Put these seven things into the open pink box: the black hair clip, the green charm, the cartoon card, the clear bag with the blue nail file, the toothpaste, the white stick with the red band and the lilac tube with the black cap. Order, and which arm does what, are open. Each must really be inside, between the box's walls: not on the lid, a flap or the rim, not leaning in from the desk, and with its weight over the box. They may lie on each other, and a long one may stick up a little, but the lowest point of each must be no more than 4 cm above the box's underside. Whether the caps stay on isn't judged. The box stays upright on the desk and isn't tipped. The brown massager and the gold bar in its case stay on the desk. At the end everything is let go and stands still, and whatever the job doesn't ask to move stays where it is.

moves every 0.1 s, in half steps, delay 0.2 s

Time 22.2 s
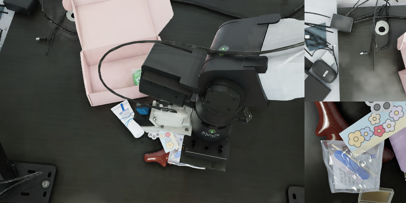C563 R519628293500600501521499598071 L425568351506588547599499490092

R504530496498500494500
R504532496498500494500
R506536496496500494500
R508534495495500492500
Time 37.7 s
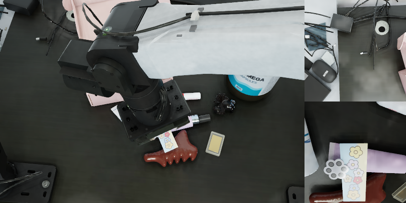C563 R504627299522598502592479534042 L425568351506588547599499490092

R497468490509500509500
R495466492507500510500
R495466492507500510500
R493468492507500510500
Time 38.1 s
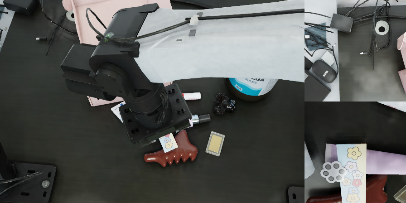C563 R504628299522598502592479533042 L425568351506588547599499490092

R493468492507500510500
R493468492507500510500
R493468492507500510500
R493468492507500510500
R495472492507500508500
R498484496
R502496498
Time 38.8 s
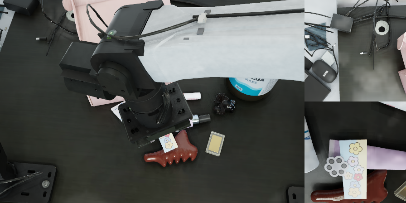C563 R503626298519598504593481532042 L425568351506588547599499490092

hold
hold
hold
hold
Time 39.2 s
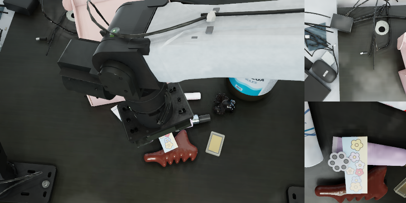C563 R503624298518598505593482532042 L425568351506588547599499490092

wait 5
R504518500
R508534499
R510542499
R508526501
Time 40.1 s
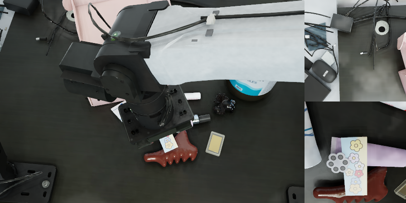C563 R503626298518598505593482532042 L425568351506588547599499490092

R504522504
R502522504
R506524504
R506524504
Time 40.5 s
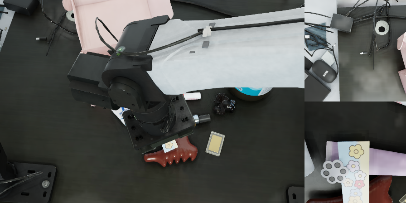C563 R504631297517598506593482532042 L425568351506588547599499490092

R504522506
R504522506
R506524506
R506522506
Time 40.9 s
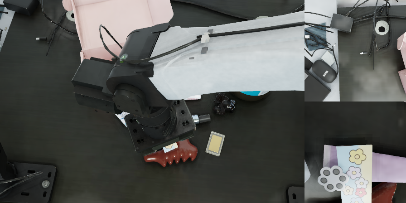C563 R505634297517598506593482532042 L425568351506588547599499490092

R506518506
R504514506
R504512506
R502512506
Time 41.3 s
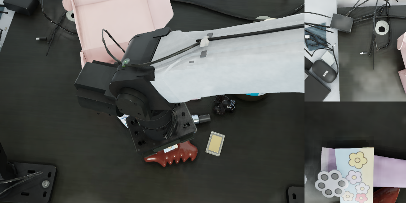C563 R505635297517598506593482532042 L425568351506588547599499490092

R502512506
R502512506
R502512506
R502512506
R502510504
R502510502
R502510502
R502510502
R502510502
R502510502
R502508502
R500504504
hold
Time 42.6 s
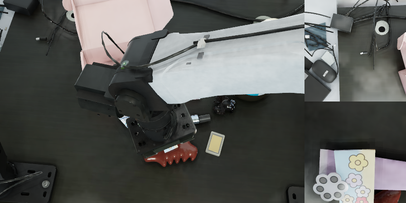C563 R505636297518598506593482532042 L425568351506588547599499490092

hold
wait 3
R498498502500500500460
R498498500500500500460
R498500498500500500474
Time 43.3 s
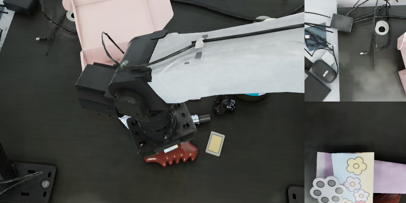C563 R506637298518598505593481532034 L425568351506588547599499490092

R498498498498500500474
R498498498498500500475
hold
R496498498
hold
R496498498
R494500498
R496500498
R496498498
R496498498
R496498498
R496498498
R496498498
R496498498
R496498498
R496500498
R494500498
R496500498
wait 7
R486474499500500506490
R476448500503500508490
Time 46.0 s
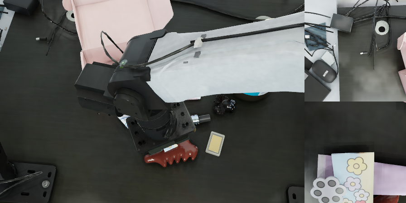C563 R506637298518598506593481532026 L425568351506588547599499490092

R472424500501486508490
R474414498499474510490
R474414508495460510490
R473414516495452510490
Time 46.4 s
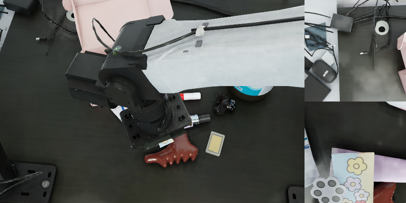C563 R503630298517598505592482534026 L425568351506588547599499490092

R464426534495446512490
R465446554495444510490
R470470566494442506490
R472490568492440503490
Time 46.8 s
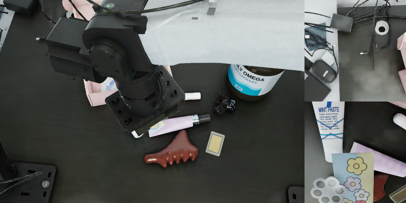C563 R497618302511599505583488554026 L425568351506588547599499490092

R472494566492438501490
R470490566494438502490
R468488564494438504490
R468488564494438506490
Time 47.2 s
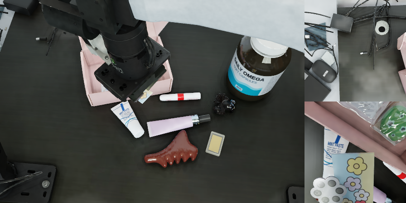C563 R492616315507600504567492574026 L425568351506588547599499490092

R468490562501440510490
R472492560505442516490
R479492545509450517490
R480492535511458521490
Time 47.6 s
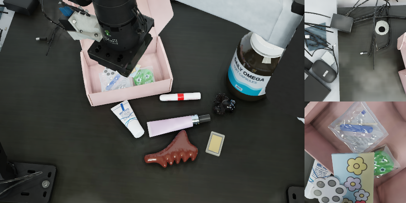C563 R487615327503600505545495589026 L425568351506588547599499490092

R490512527505456510490
R499518522498452500490
R497518516494456494490
R499532508489462489490
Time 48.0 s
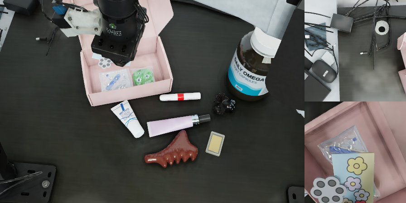C563 R484618334494599508525494597026 L425568351506588547599499490092

R500552498487474487490
R498554496489484491490
R500548496492492495490
R500528496496496496490
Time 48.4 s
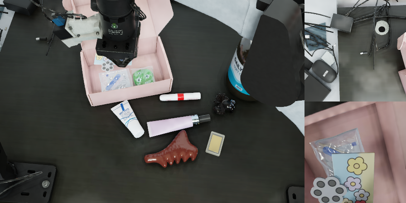C563 R484625337499600503509497600026 L425568351506588547599499490092

R500522496
R500526496
R502532496
R507534491496498496490
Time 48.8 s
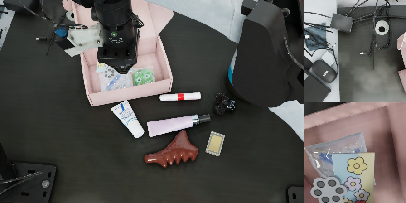C563 R483630337500600501507499600026 L425568351506588547599499490092

R507530491
R507528491
R507524491
R507522491
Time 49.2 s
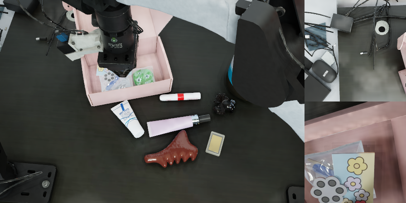C563 R483634337500600501506499600026 L425568351506588547599499490092

R507516491
R507510491
R505504492
R506504494
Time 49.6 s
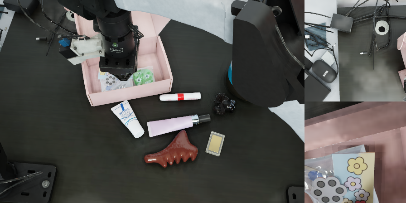C563 R483637337501600501506499600026 L425568351506588547599499490092

R506504494
R506502494
R506502494
R506502494
R506502494
R506502494
R504500494
R500496496
R500494498
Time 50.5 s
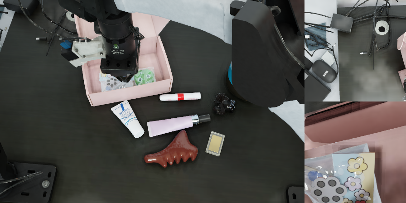C563 R484638337502600500506500600026 L425568351506588547599499490092

R500494498
R500494498
R500494498
R500494498
R500494498
R500494498
R500494498
R500494498
R500494498
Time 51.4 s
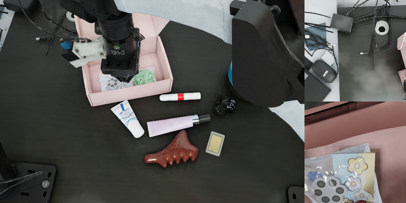C563 R484638336502600500506500600026 L425568351506588547599499490092

R500494498
R498494498
R498494498
R498494500500500502514
R496494500500500502512
R490472505502500504510
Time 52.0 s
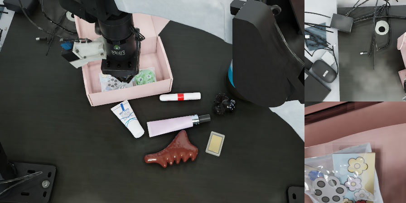C563 R484638336502600500506500600026 L425568351506588547599499490092

R487448511504500506500
R485416513509500509500
R481400515511498513500
R489414509513498517509
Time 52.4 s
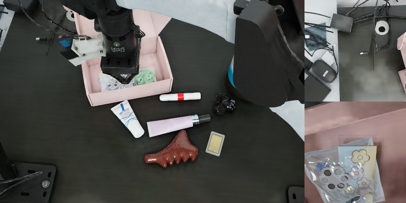C563 R483632336500600500505500600036 L425568351506588547599499490092

R487424511518496523509
R502428496515494519500
R513424481513492513500
R518438473502492500500
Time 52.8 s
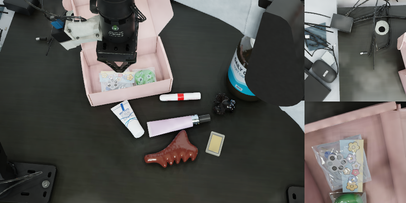C563 R483622337493600505504495600045 L425568351506588547599499490092

R518454469493492486500
R525476456493490484500
R521498449498488494500
R530512436497488492500
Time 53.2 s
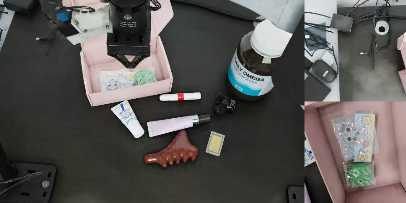C563 R489614332496600502501498600045 L425568351506588547599499490092

R535492430500488498500
R534480432504488504500
R539482427504486504500
R538500431504486502500
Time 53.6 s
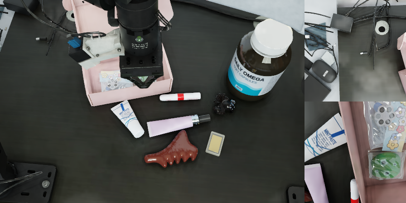C563 R495618323502600498496502600045 L425568351506588547599499490092

R530514440502488502500
R525520452502490500500
R519516461502490500500
R510504473504492502500
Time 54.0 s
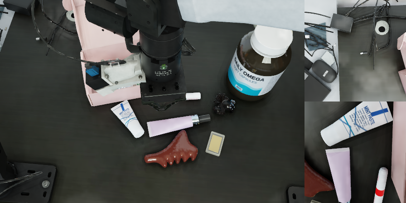C563 R502620312501600499490501600045 L425568351506588547599499490092

R501504484504494504500
R495506490504496504500
R497510492
R497510492502496500500
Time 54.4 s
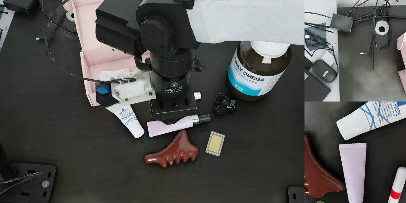C563 R505623308501600499488501599045 L425568351506588547599499490092

R495508492
R494506494504494502500
R493508492502494502500
R493504492502494502500
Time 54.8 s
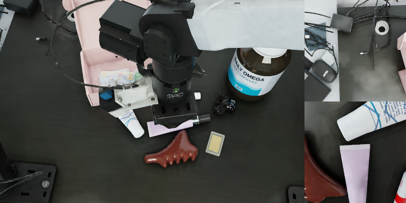C563 R506626308502600498487502599045 L425568351506588547599499490092

R492500495
R492496495
R490494497
R490494497
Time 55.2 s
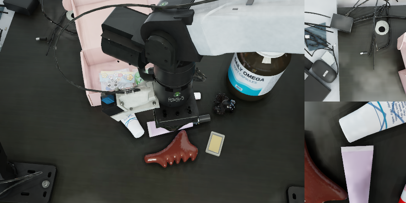C563 R507628307502600498486502599045 L425568351506588547599499490092

R490492497
R490492497
R490492497
R490492497
R490492497
R490492497
R492492501
R494492502
R494492504
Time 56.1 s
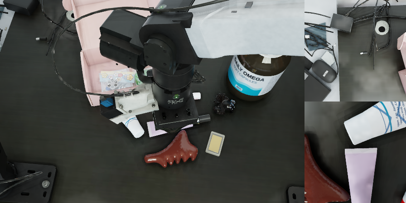C563 R506628306502600498484502599045 L425568351506588547599499490092

R494492504
R494494504
R494494504
R494492504
R494492504
R494494504
R494492504
R494494504
R494494504
R494492504
R494494504
R494492504
R492514505
R490530507
R496542504
R504538500
R508540497497500492500
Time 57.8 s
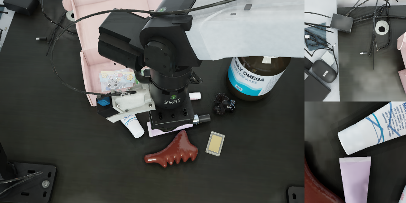C563 R504629307498600500484499599045 L425568351506588547599499490092

R508544497497502492500
R512548495497502490500
R512546495497502490500
R512544495497500490500
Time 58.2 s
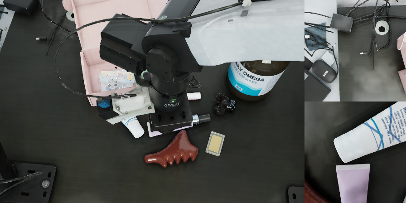C563 R503632307497600501484499599045 L425568351506588547599499490092

R510542497497502490500
R510544497497502490500
R510540497497502490500
R512534495497502490500
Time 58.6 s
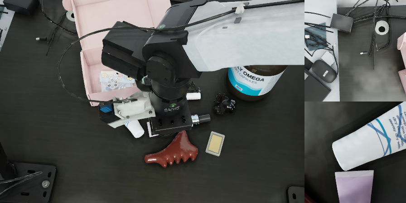C563 R504635307497600501484499599045 L425568351506588547599499490092

R510528497497502490500
R510526497497500492500
R510526497497500492500
R510524497497502492500
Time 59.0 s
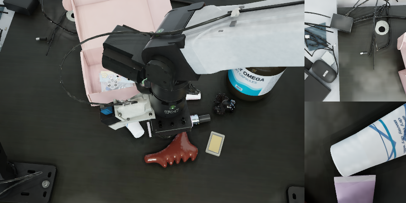C563 R504637307498600500484499599045 L425568351506588547599499490092

R510524497497502492500
R508524497497502492500
R508524497497502492500
R508524497497502492500
R508524497497502492500
R508524497497502492500
R508520499500500494500
R504510500
R504506500
R504506500
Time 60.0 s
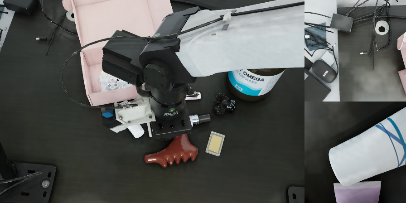C563 R505639307500600499484501599045 L425568351506588547599499490092

R504506500500500496460
R504506500500500496460
R504506500500500498471
R504506500500500498471
